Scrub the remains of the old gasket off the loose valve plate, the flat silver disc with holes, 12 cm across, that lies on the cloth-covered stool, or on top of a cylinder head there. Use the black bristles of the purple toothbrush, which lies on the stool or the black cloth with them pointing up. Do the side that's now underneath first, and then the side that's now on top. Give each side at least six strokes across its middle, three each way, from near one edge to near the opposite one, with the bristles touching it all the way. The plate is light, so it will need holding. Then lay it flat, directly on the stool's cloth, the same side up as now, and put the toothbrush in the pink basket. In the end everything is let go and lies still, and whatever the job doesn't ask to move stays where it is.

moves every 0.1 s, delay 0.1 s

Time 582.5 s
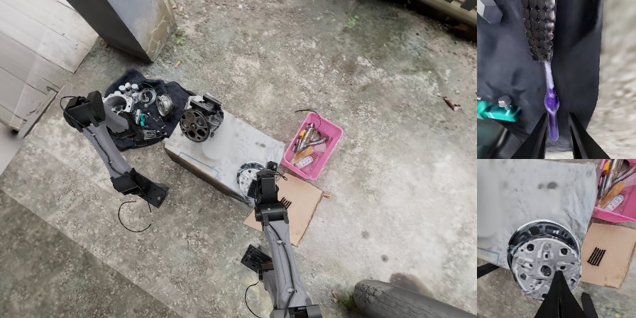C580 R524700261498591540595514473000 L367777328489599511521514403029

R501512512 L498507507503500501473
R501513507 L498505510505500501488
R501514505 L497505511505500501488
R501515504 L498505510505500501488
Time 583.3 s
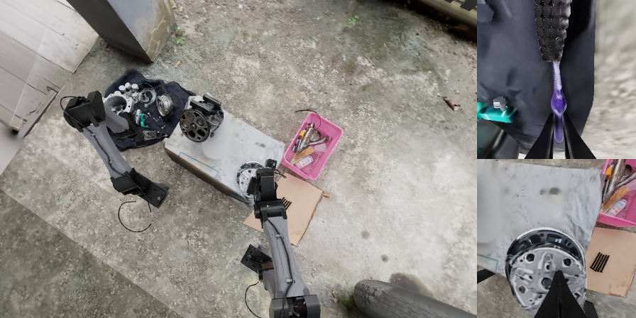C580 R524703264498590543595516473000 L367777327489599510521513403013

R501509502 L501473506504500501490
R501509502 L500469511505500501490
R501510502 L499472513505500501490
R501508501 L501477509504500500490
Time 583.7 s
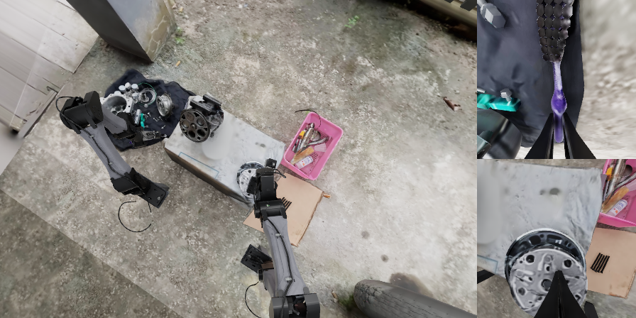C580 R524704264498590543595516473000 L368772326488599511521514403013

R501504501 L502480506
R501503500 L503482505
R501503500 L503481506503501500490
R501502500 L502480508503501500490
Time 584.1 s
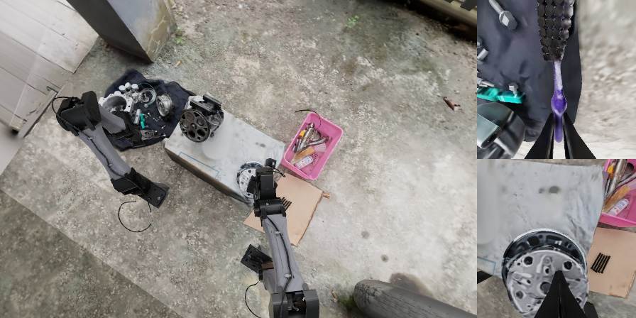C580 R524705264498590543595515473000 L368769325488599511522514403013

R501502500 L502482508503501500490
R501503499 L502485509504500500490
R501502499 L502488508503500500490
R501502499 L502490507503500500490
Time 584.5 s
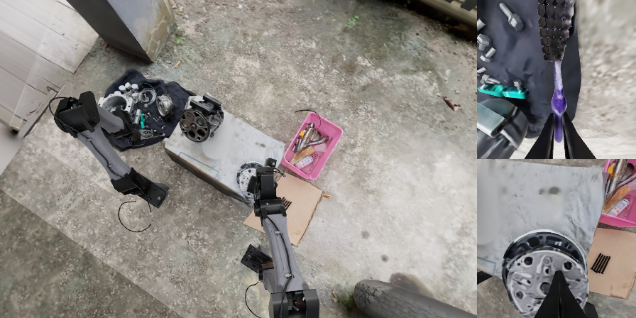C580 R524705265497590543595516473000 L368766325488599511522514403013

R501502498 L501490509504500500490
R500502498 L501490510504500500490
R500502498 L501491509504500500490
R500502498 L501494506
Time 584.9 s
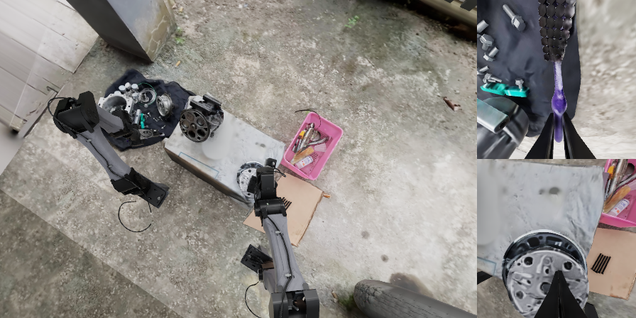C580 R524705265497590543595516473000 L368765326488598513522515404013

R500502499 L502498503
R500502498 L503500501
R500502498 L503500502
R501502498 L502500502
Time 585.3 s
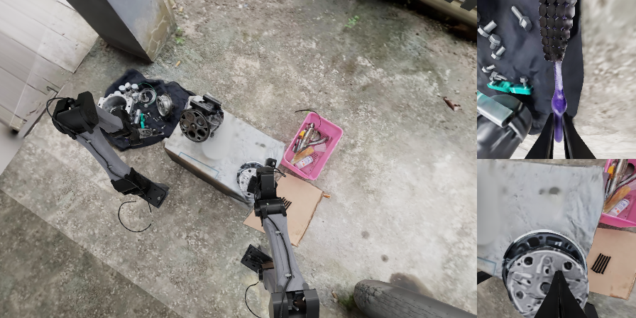C580 R524705265497590543595516473000 L368764326487598514522516404013

R500502499 L501500502
R500502499 L500500502
R500502498
R500502499
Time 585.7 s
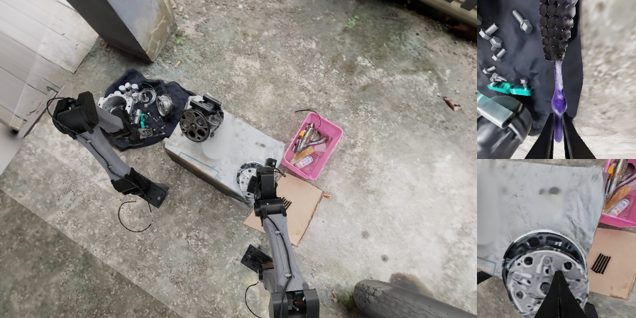C580 R524705265497590543595516473000 L368764326488598514522516404013

R501502498
R500502499
R499502499 L503486497
R498503499 L506472492499500500490
R497503500 L508460490
R496503500 L506469491
R494503500 L509472484496499499490
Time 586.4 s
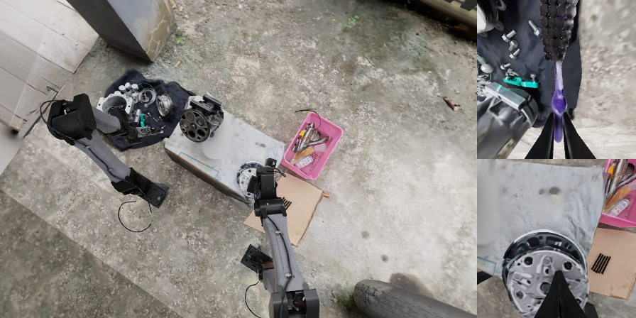C580 R524705265497590543595516473000 L369754327487597518521521404013

R491503501 L512474477493499498490
R490502501 L515466474492500498490
R489502501 L511473481494500499490
R488502500 L512473480494501499490
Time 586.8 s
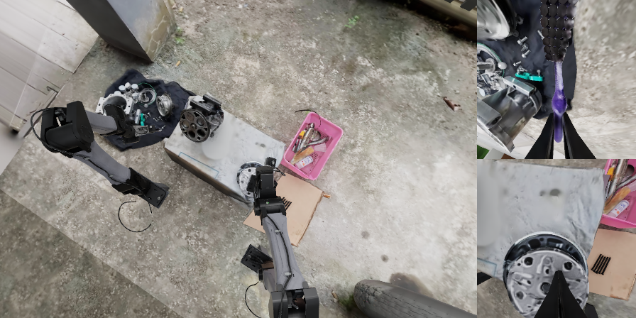C580 R524705266498590544595515473000 L372741326487597520521522405013

R486502500 L514474475492501499490
R484501499 L516467473492502499490
R485501499 L512474479493501499490
R484501498 L512475478492502500490
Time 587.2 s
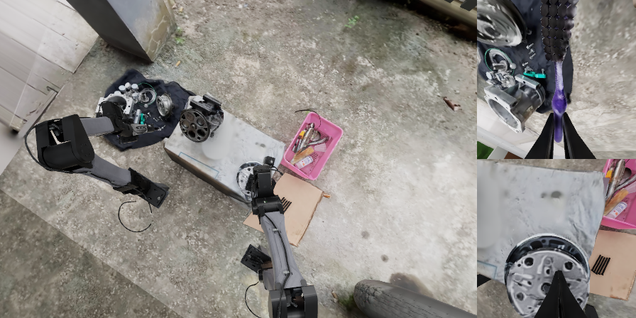C580 R523704267500590544595514472000 L376730323487597521518523404013

R482501498498499503500 L515476475491503500490
R480501498498499503500 L518467477492505500490
R482501497498499503500 L512473482494504501490
R481501497498499503500 L512474482493504501490
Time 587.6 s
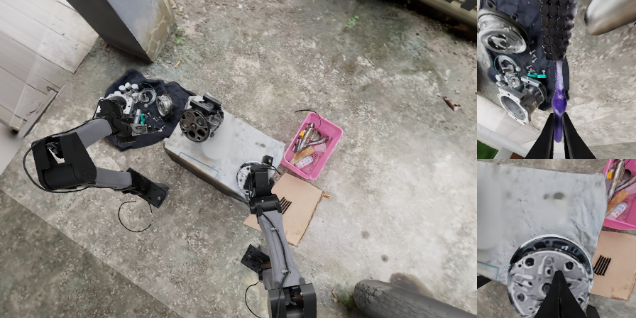C580 R521704268500590545595513472000 L382721319489597520513521403013

R481501497497499503500 L514471483493505502490
R480501497497499503500 L517463485495506503490
R481501496497499503500 L511469489496504503490
R483502494497499503500 L512471485495503503490
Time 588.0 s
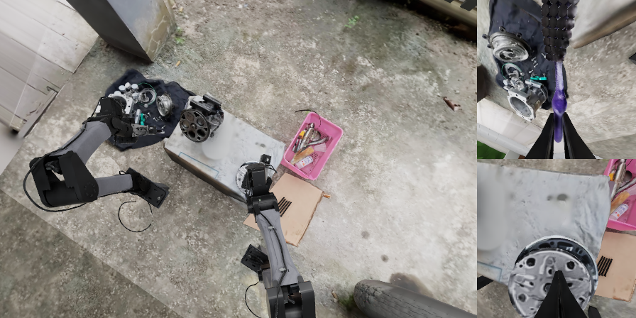C580 R520704269501589545595513472000 L387713317491598520507520402013

R483502494497499503500 L515473481494504504490
R483502494497498503500 L521467480495505504490
R483501494497498504500 L513472485496503504490
R484502494497498504500 L514477482495501504490
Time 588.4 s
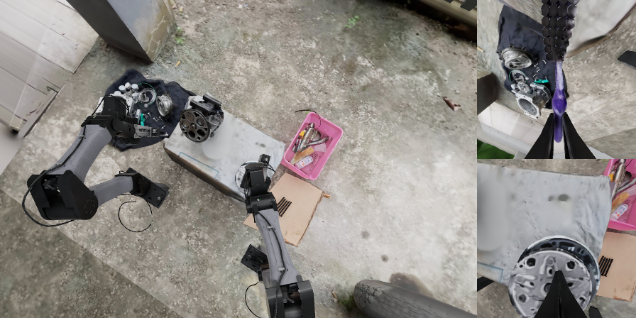C580 R519704269501589545595513471000 L395704314492598520499520402013

R485502494497498504500 L517481477494501505490
R484502493497498504500 L525479473495502506490
R484502494497498504500 L515481480497500505490
R485497493497498504500 L514488479497496505490
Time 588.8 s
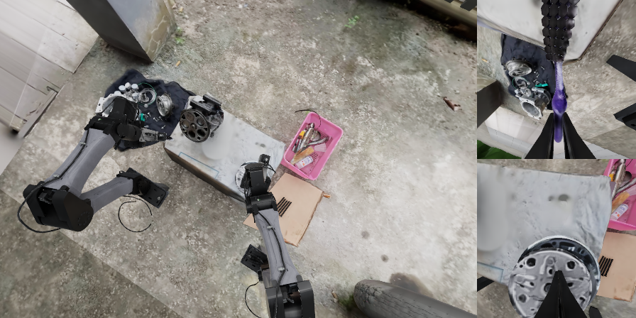C580 R519704269501589545595513471000 L405699308493598518492518402013

R488493493497498503500 L516495476496494505490
R491489492496499503500 L524497472496495506490
R492489493497499503500 L515498478497494505490
R495480494 L512501478497491505490
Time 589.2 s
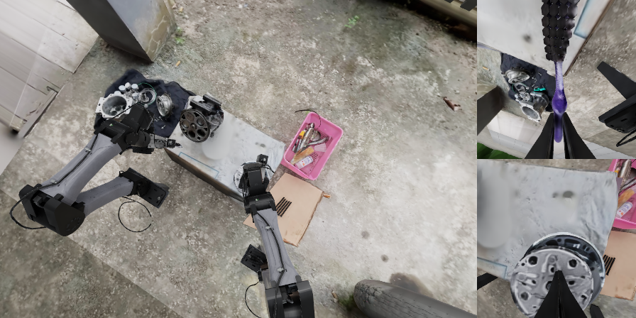C580 R517703268499590543595514473000 L414698301493598516489515402013

R498472495 L514504477497489505490
R499463496 L522507472497490505490
R500463499503501501500 L513507478497490506490
R500459498507503498540 L512509479497488506490
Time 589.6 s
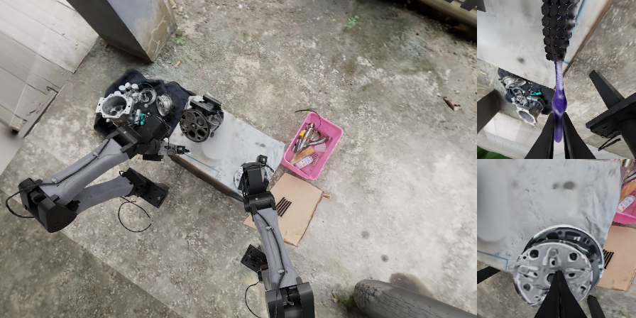C580 R516702266498593538595513473000 L424699294493599514492514401013

R500457496509506496540 L516510479497486506490
R500453495511508494525 L524511476497487505490
R504457498511509494500 L516508483498488505490
R507457498511511493500 L521502488499487503490
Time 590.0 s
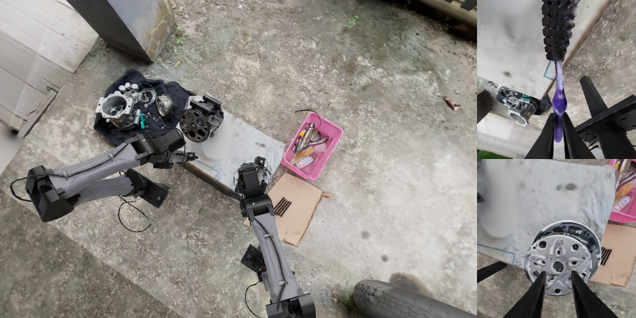C580 R513696263500592540595512472040 L431703285488599510499510400013

R508457497512512491500 L530498489500486500490
R506454495513512490500 L540497486500487499490
R507457497512511492500 L530498489500488500490
R509457496512512492500 L531497491500487499490
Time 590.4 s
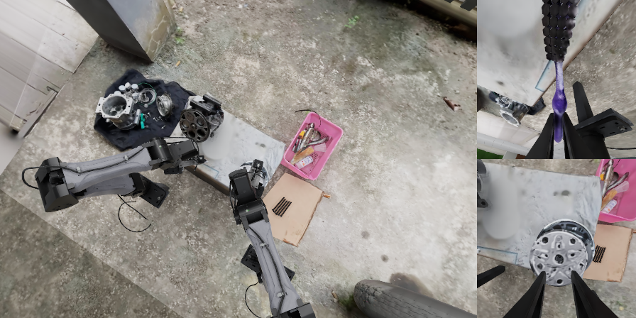C580 R512692261508590543594507467040 L440703281488599509507509401013

R510457493513513491500 L535495492501486499490
R508455490513513490500 L543493490501486499490
R509457493513511493500 L532495492501488499490
R511457492513512493500 L530495494501486500490
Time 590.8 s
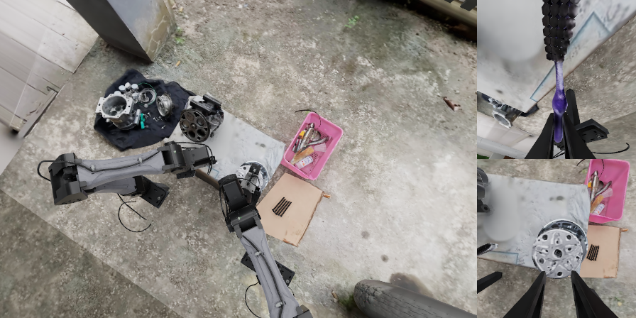C580 R511686258518587546592501461040 L453701277491599508519509402013

R511459489513513492500 L532494495501485501490
R507457486514513490500 L542493494501484500490
R508460490513512492500 L529495495500487502490
R513464494512510495500 L525498498500484503490
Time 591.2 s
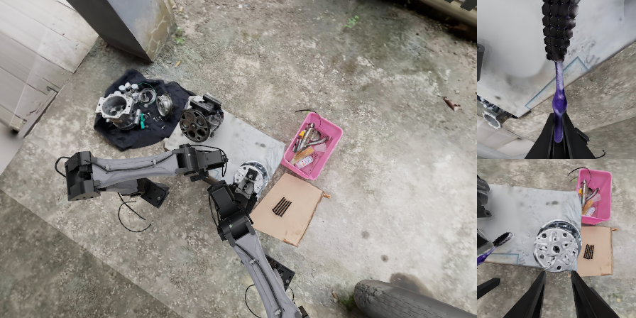C580 R509682255527583549589497455040 L466699275495600507532508406013

R516469498510508496500 L527500501501481504490
R514472499510506497500 L526501501501483504490
R513472500509505498500 L524506505501480505490
R512472500509505498500 L519511510501477507490
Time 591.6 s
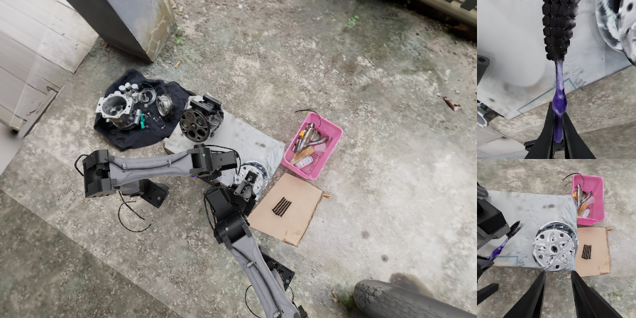C580 R510681254531582549588496452040 L475698275495600507545508411013

R510476501508504499500 L515518517501474508490
R506484501506503499500 L509524520501473509490
R504494500502501499500 L501526526500472510490
L499525527501474509490
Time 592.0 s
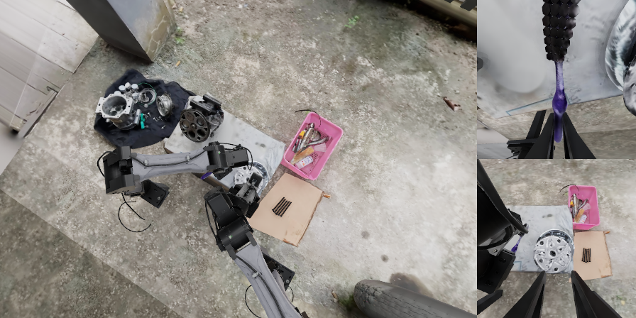C580 R513674254533577554586499448040 L481704279490599505566510426013

L498521523501479508490
L497520515501487507490
L498519510500493505490
L498519509500496504490
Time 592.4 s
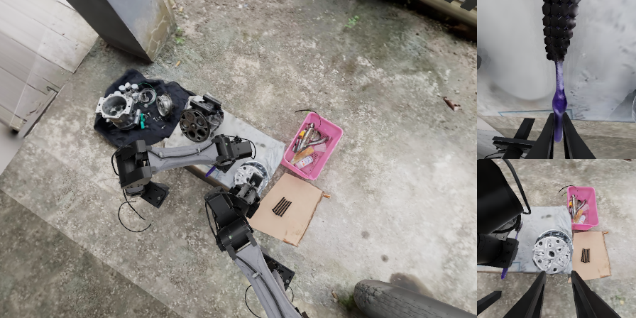C580 R513674254534577554586499448040 L481709283485599503576513437013

L499516509501497503490
L497517509501497504490
L495519508500498505490
L494521508500498505490
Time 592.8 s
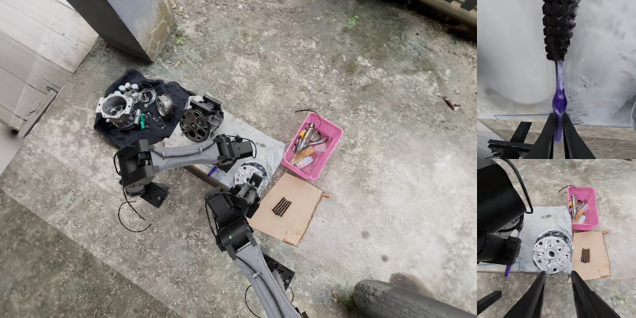C580 R513674254534577554586499448040 L483710283487599503577512438013

L493523508500498505490
L492523507500499505490
L493520507500499505490
L493517507500499505490
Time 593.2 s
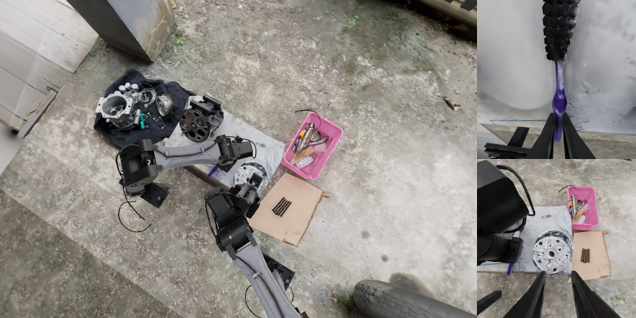C580 R513674254534577554586499448040 L483713283487599503578512438013

L493514507500499506490
L492513507500499506490
L492513507500499506490
L492512507500499506490
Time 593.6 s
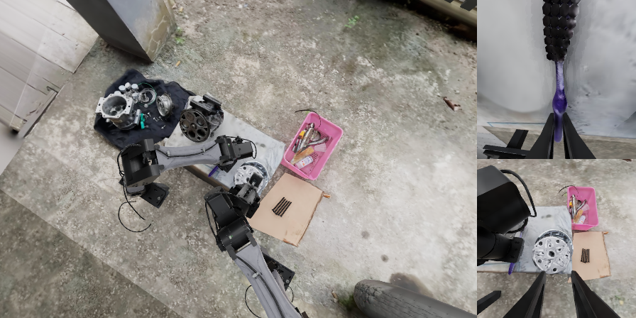C580 R513674254534577554586498449040 L483715284486599502578512438013

L493509506500499505490
L496504503
L496503503
L496503503
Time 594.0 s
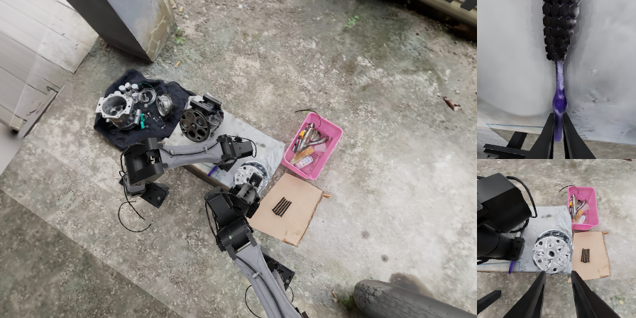C580 R513674254533577554586499449040 L482716284484599501578513439013

L496503503
L496503503
L496503503
L497503503
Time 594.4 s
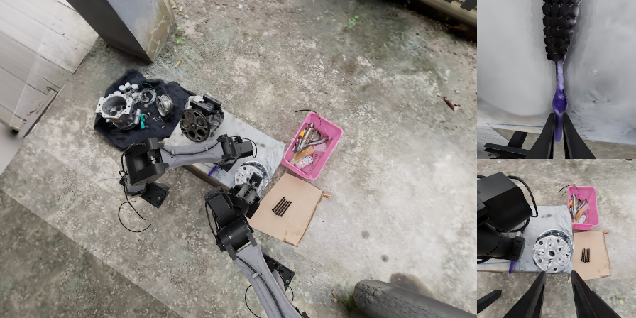C580 R513674254533578554586499449040 L482716284484599501578514439013

L497503502
L496503503
L496503503
L497503503
L498500501
L499498500
L499498500501500501525
L499498500501500501525
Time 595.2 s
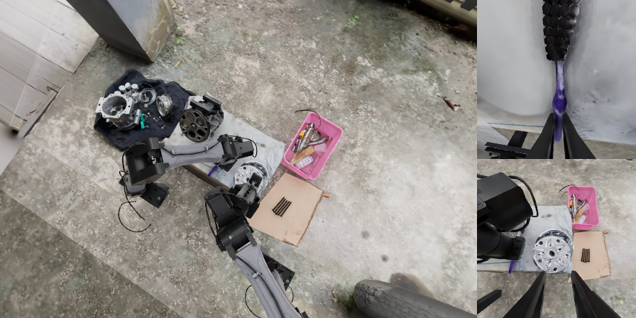C580 R513674254533578554586499449040 L482716285482598502578515439017

L500499499501500500519
L507501494499501497500
L507501494499501497500
L507501494499501497500
L507501494499501497500
L507501495499500497500
L508491496
L509481496
R505507506499498502460 L511467494500498494500
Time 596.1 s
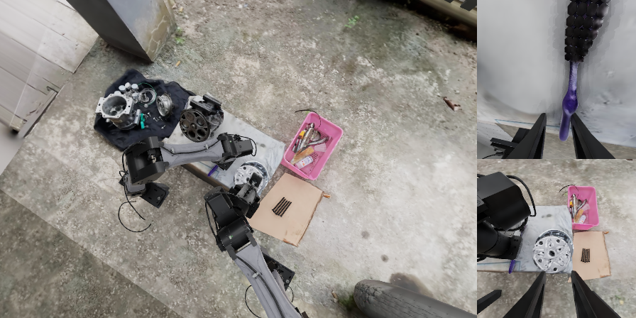C580 R513674254533578554586499449040 L480716286480598503578517440036

R509515511497495505460 L510453491500496490500
R513521516496493507484 L504444489499494490500
R514531519494489509500 L499434486500492485500
R511535522494485512500 L498429483500489480500
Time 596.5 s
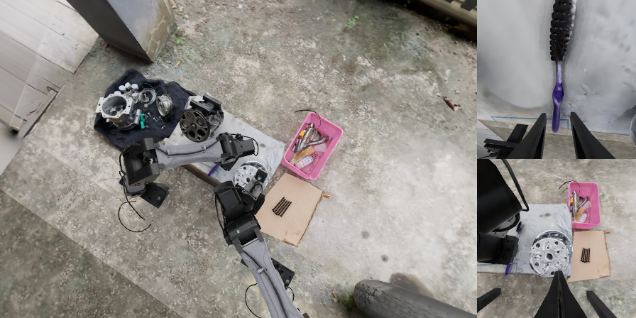C580 R517677257529581551587499451000 L484710285487599502581511442036

R503527518496487510500 L495444485500491484500
R499531519496485511500 L491458483499491484509
R497539520495484512500 L490470481499490483509
R498536515495487510500 L492477484499492486500
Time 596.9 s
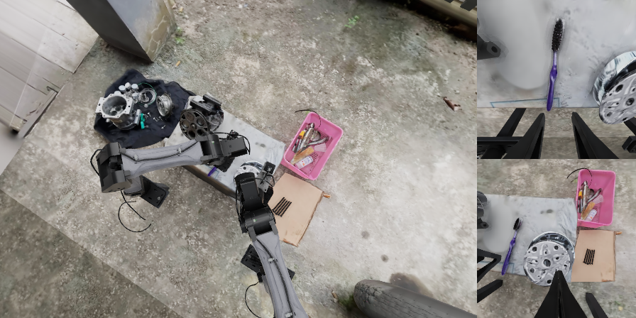C580 R521685262514587547592507460000 L482697280503600502587498451044

R499540514495487510500 L498473484500491480500
R494540515496485512500 L501474485501489476500
R494534512497488510500 L499478487501491480500
R494532508498492507500 L502477487501490478500
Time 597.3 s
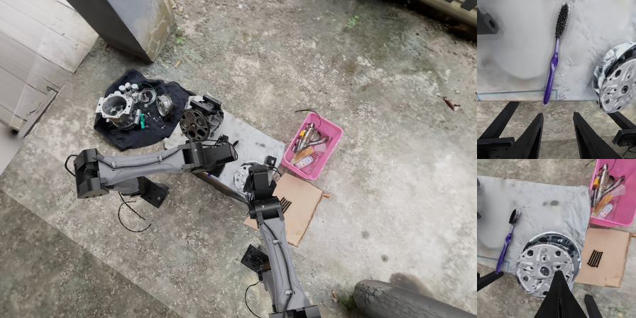C580 R524696266503591541594511468000 L478695274516599502590487458044

R490527506501494505500 L505479487501489474500
R491527505502496504500 L501483483501487472500
R492529503501497503500 L503480483501486470500
R493521503501498502500 L511476486501485468500
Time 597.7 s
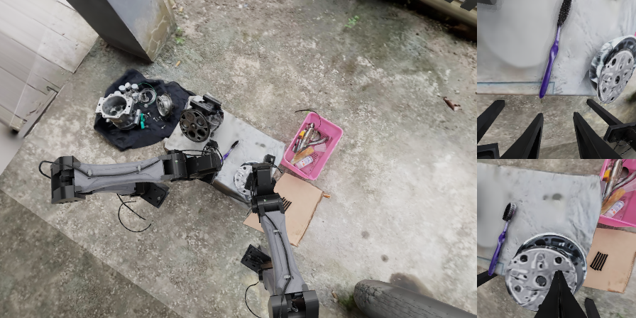C580 R522702266500591541595513471000 L475695268533594504589470466044

R494514503502498502500 L514475490502484468500
R493510502502499502500 L516473493503483468500
R490510500 L518471494503483467500
R487510498 L520469496502482467500
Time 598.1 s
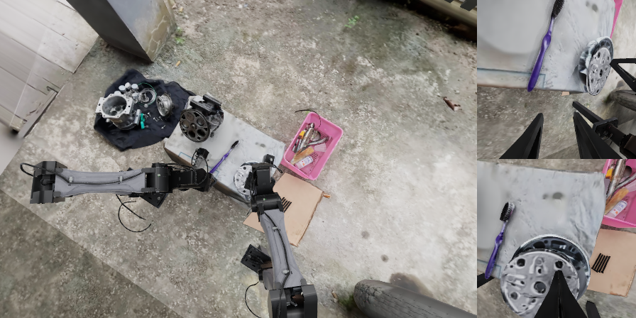C580 R522703267499591542595514472000 L476695262552585509584451476044

R485510497 L521468497502482466500
R486509496 L524467498502481466500
R487509497 L525466498501481465500
R489508497 L526466498501480464500
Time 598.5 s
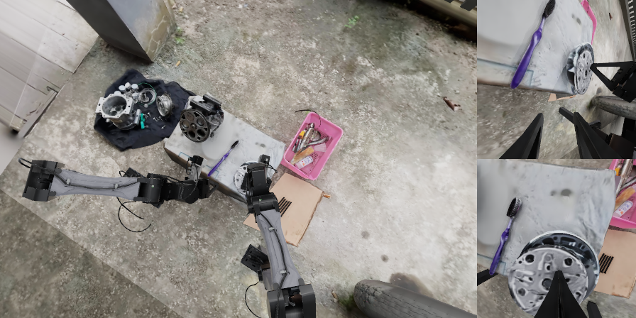C580 R518703267497591542595515474000 L478695258566574516575436483044

R492508497 L527467498500480463500
R495508498 L526470499500481465500
R498508498 L524471501499482468500
R499508499 L522469502498484470500
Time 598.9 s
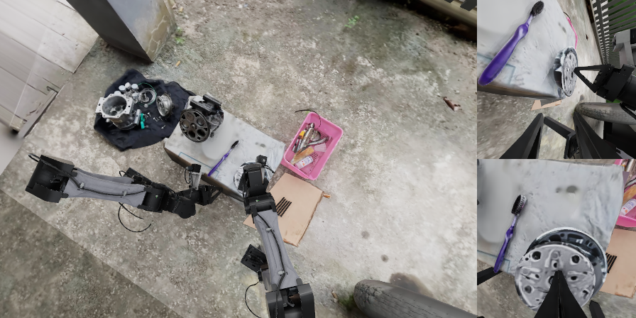C580 R516703267496591542595516474000 L484696254578557526561421489044

R500508499 L517467504498487475500
R500508499 L514470504498489478500
R500508499 L511473503498490480500
R500508499 L510478500499491482500
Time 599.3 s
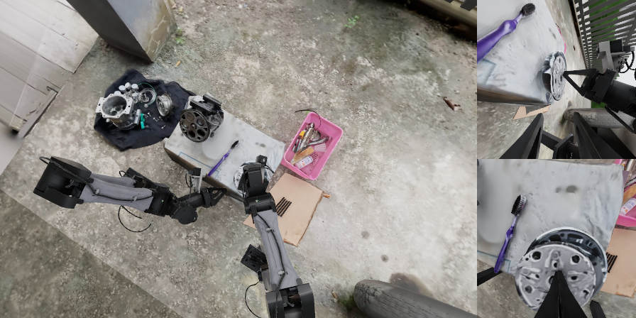C580 R516703266496591542595516473000 L489693253584543534547412495044

R500507499 L509480500499491482500
R500505499 L509479500499491482500
R500505498 L507478502498492484500
R500505497 L504477504498493487500
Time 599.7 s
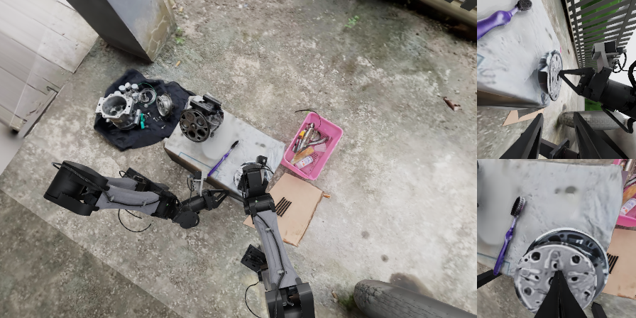C580 R516703267497590544595516472000 L491695251585536538540408496044

R500505497 L502476505498495489500
R500505496 L501480504499496491500
R500505496 L501482504499496492500
R500505496 L500483504499496493500
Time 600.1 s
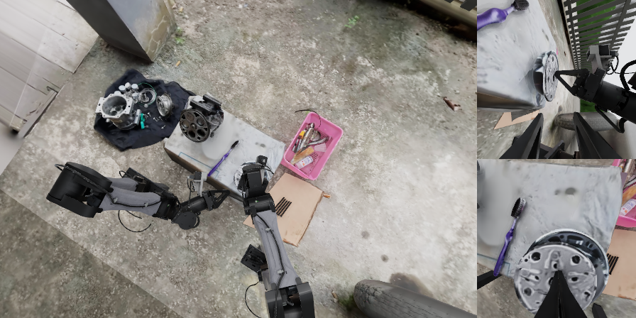C580 R516703267497590544595516472000 L491692252586532539536407498044

R500505496 L500486503499497494500
R500505496 L500488501499498496500
R500505496 L500490501499499497500
R500505496 L500493500
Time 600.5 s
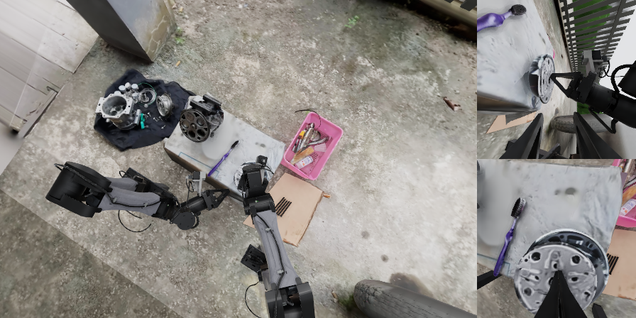C580 R516703267497590544595516472000 L491689252586528542532405499044

R500505496 L500498500
R500505496
R500505496
R500505496
R500505496
R500505496
R498506496 L499510503
R497508496 L498519507
R498508496 L498519507
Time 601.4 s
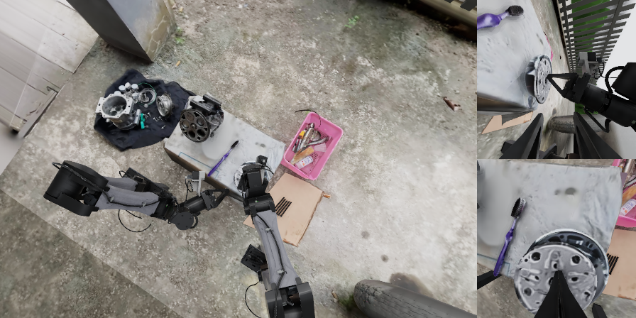C580 R516703267498590544595516472000 L491689253587527542530405500044

R496508495 L499522505
R494507494497499501500 L502517504
R493507493497499501500 L502517503
R493508493496498501500 L502512503
